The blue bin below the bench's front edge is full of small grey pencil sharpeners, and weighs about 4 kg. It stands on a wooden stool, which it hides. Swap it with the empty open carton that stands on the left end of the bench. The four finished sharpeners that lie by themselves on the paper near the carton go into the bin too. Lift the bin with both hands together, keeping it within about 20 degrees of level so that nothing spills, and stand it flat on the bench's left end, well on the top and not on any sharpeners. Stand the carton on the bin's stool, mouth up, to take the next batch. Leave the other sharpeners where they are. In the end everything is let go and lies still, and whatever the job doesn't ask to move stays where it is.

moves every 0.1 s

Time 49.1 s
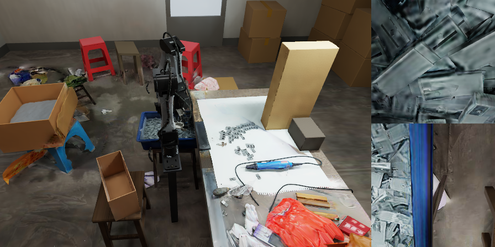C540 R480730494507599515504514401051 L487743551500600501410500457033

R498527514 L500500500500500500527
R497527521503501501500
R496524526506501501500
R496523526507501501500
R497521521506501501500 L501491499500497500500
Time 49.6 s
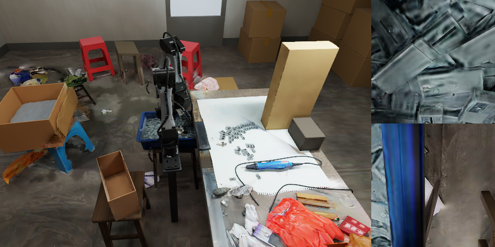C540 R479742496508599512504511401051 L487743551500600501410500457047

R498518517506500501500 L501482499500494500500
R498515515505500501500 L501469499499490500500
R498513513505500501500 L499460501500487501500
R499509511504500501500 L497469504502489502500
R499505510503500501500 L496470506504488503500
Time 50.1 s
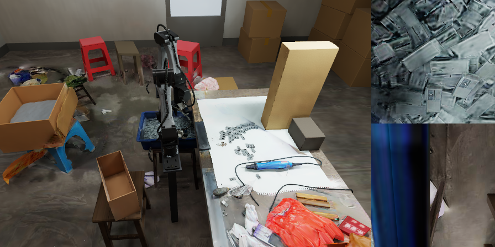C540 R479748497507599513504513401051 L489732548504600496414501449047

R499502509 L493470509505487504500
R499502506502500500460 L494477509505490504500
R500502505501500500460 L496486506504493503500
R500502504501500500468 L496497507504496503500
R500503500499500500486 L495500506504498503500
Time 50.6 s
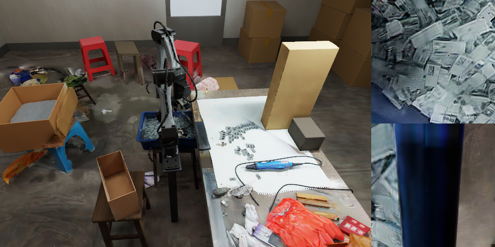C540 R479747500507598517503517401014 L488724550502600498420500441047

R500503500499500500487 L497501504502498502500
R500503500499500500487 L498501502
R500495500498500500490 L498501501501495501500
R500488500 L495502500500491500500
R500480501497500500490 L493503500500485499500
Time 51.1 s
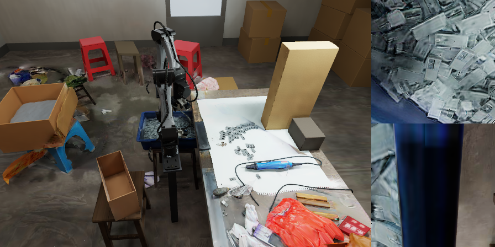C540 R479747500507599515503515401014 L487724550501600500424500436047

R500473500497500500490 L490504500499480499500
R501474497 L488505503499477499500
R501478493 L488504503498475498500
R502483490 L490503500497474497500
R502484489 L492502498497473496500
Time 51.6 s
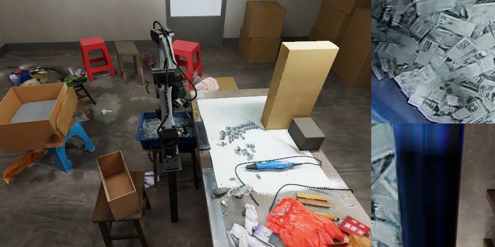C540 R479744498506599512503512401014 L482726551501600501443501418047

R502485487 L492503499497472496500
R502486487 L493503500498472496500
R503486488500500498490 L493503501498472495500
R504487489 L493503501498472495500
R504487488 L493503501498472495500
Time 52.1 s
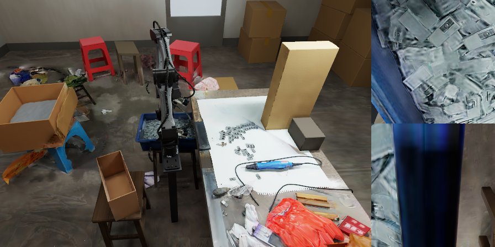C540 R479744495505599512503511401014 L477727551503600500471501404047

R504487486 L493503502498471495500
R504487485 L494503502499471495500
R504488485499501497490 L494503503499471495500
R505489485 L497503502499479496500
R505489485499501497490 L500502504500486496500
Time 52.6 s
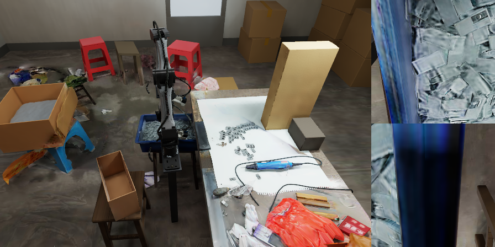C540 R478743492504599511503511401014 L474727550506600500500500400047

R505489483499500497490 L502502504500492497500
R506490483499500497490 L503502505501496497500
R506490482498501497490 L502502505
R506491482498501497490 L502502505
R505497485497501497490 L501502504
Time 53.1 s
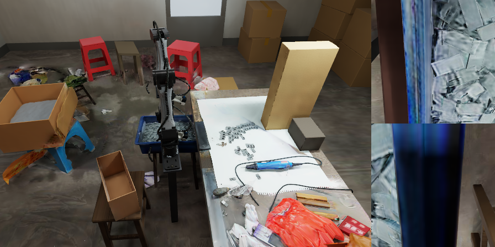C540 R479743489504599511503511401014 L474728551508600501506501400047

R505501488496501496490 L501501502
R505504489496501496490
R505506491495501496490
R505506493494500496490
R505506495493500497490
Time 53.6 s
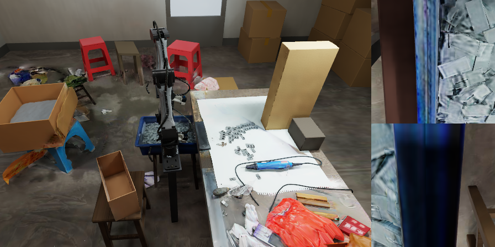C540 R479746487505600508503508400014 L475728551509600501506501400047

R505503496494500497490
R504502498493500497490
R504502499492500497490
R504501500493500497490
R503499501495499497490
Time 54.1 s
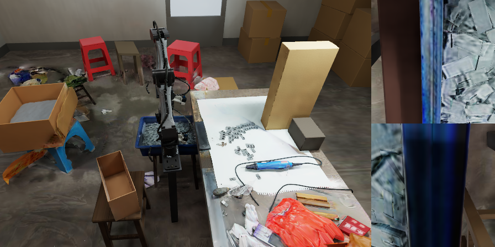C540 R479748486506600501503501400017 L475728551509600501506501400047

R503499501497499498490
R504499501498499498490
R503500501
R503500501
R503500501
R503500501
R503500501
R503500501
R503500501
R503500501
R503500501
R503500501 L499513498
R503500501 L498525496
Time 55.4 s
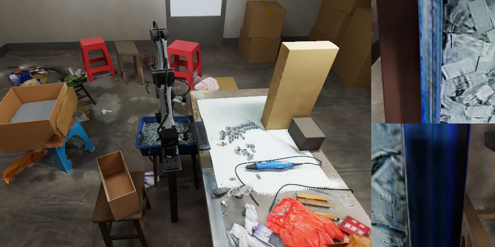C540 R479748486506600501503500400017 L475730551509600502505502400047

R503500501 L498533495
R503500501 L500531492
R503500501 L502523487495499499500
R503500501 L503519486494499499500
R503500501 L502516489495499499500
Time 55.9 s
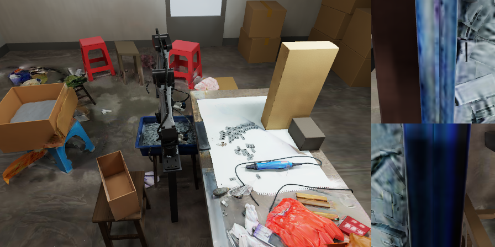C540 R479748486506600501503500400017 L474740552509600504504504400047

R503500501 L502515493496499499500
R503500501 L501512495497499500500
R503500501 L501508495497499500500
R503500501 L501507495
R503500501 L501508497
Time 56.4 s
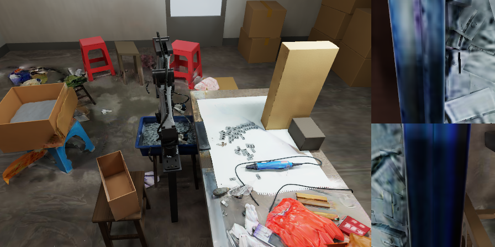C540 R479748486506600501503500400017 L474744551509600502504501400047

R503500501 L500510500
R503500501 L500511501
R503500501 L500508499
R503500501 L500504498
R503500501 L500502497499499500460
